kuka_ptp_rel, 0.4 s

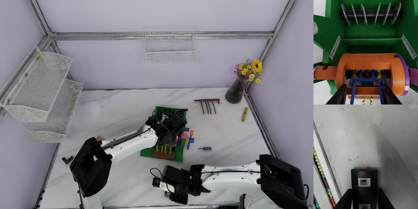R joints 71 89 45 -30 -1 -6, 91 -24 20, 5 24 -97, 97 -23 -1, 35. L joints -51 105 82 -44 -21 -36, 317 10 128, 51 -7 -86, -18 -98 -3, 54. Camera -116 60 878, 64 -2 -77, -2 -100 0

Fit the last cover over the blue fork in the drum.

R: GRIP(0.0)
L: PTP_REL {A1 -0.86, A2 -1.52, A3 0.93, A4 -2.76, A5 -0.38, A6 -0.82}
L: GRIP(54.9)
